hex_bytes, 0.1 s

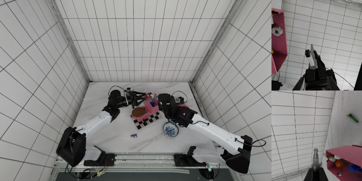R 161 568 434, -6 39 92, 8 92 -38, 11. L 49 563 423, 95 -2 30, -8 -98 19, 34. Camera 882, 0 76 64, 100 0 0

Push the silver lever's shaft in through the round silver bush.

7BA81881E83A7FF7EDFFF800800800800800800A34
